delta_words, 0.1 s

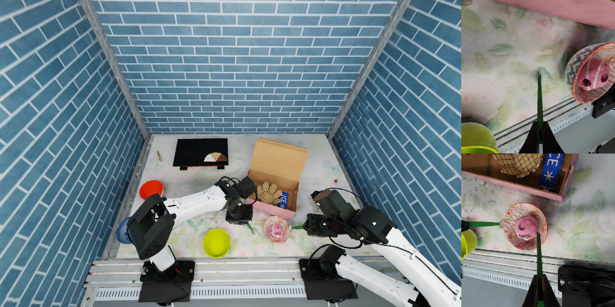R 280 705 247, -30 92 27, 95 30 1, 5. L 71 786 291, 38 92 -11, 91 -39 -13, 5. Camera 889, 1 77 64, 100 -1 0

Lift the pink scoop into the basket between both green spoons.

R right 0 close 5 L left 1 down 9 near 4 tipnear 1 cw 2 tipright 1 close 5
